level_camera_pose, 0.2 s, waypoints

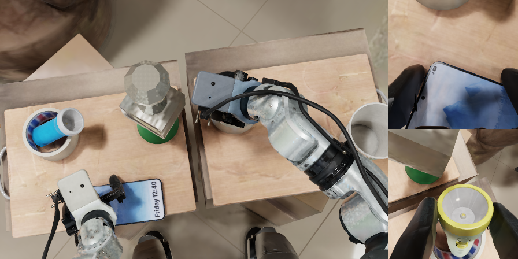R 28 782 251, -55 74 39, 27 -29 92, 45. L -184 899 113, -29 74 61, 90 -1 44, 75. Camera 920, 0 97 24, 100 0 0
R507695313445574539527471592045 L454725278471574561590499544075

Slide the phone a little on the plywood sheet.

R507697312445574538526472592000 L457726276471575560590500543075
